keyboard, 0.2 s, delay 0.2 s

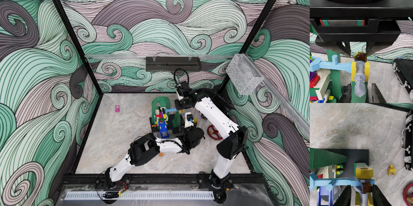R 167 648 523, -5 86 50, 98 -5 19, 32. L 187 681 461, -17 0 99, 98 -6 17, 30. Camera 887, 0 76 64, 100 0 0

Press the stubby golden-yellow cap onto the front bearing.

R> d3 r10 s7 z4 L> d1 s13
